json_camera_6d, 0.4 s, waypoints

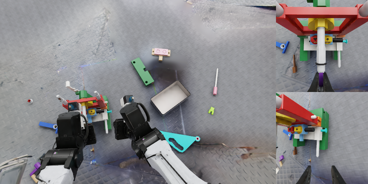R -70 123 726, -49 -4 87, 87 -2 49, 36. L -198 134 702, -8 -14 99, 99 -16 6, 9. Camera 875, 0 -36 -93
{"right": {"position": [-0.070, 0.123, 0.726], "rotation": [0.004, -0.999, -0.046, 0.869, -0.019, 0.494], "gripper": 0.036}, "left": {"position": [-0.198, 0.134, 0.702], "rotation": [-0.148, -0.977, -0.151, 0.986, -0.158, 0.057], "gripper": 0.009}}

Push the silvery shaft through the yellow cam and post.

{"right": {"position": [-0.070, 0.122, 0.725], "rotation": [0.004, -0.999, -0.046, 0.869, -0.019, 0.494], "gripper": 0.037}, "left": {"position": [-0.200, 0.123, 0.705], "rotation": [-0.147, -0.977, -0.154, 0.986, -0.157, 0.057], "gripper": 0.000}}
